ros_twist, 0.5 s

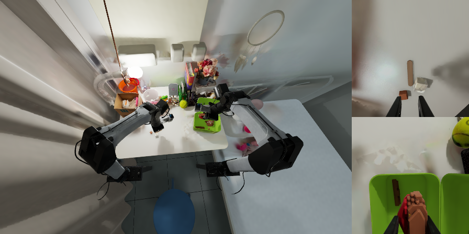R 319 -205 144, 9 32 -94, 98 -21 2, 33. L 273 104 74, -2 1 -100, -91 -41 1, 22. Camera 51 2 730, 41 -3 -91, -4 -100 2

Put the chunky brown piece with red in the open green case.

right_twist: {linear: {x: 0.000, y: 0.000, z: 0.000}, angular: {x: 0.00, y: 0.00, z: 0.00}}
right_gripper: {position: 0.000}
left_twist: {linear: {x: -0.003, y: -0.006, z: -0.007}, angular: {x: 0.00, y: 0.00, z: 0.01}}
left_gripper: {position: 0.023}
